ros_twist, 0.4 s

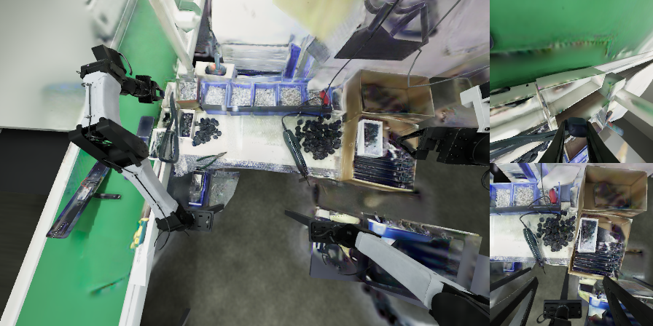R 280 -352 321, 49 1 -87, 1 -100 0, 95. L 548 498 109, 49 -15 -86, 87 -4 50, 30. Camera 122 55 642, 23 5 -97, 8 -100 -3

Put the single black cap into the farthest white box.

right_twist: {linear: {x: 0.000, y: 0.000, z: 0.000}, angular: {x: 0.00, y: 0.00, z: 0.00}}
right_gripper: {position: 0.095}
left_twist: {linear: {x: 0.030, y: 0.004, z: -0.067}, angular: {x: -0.01, y: -0.01, z: 0.03}}
left_gripper: {position: 0.000}
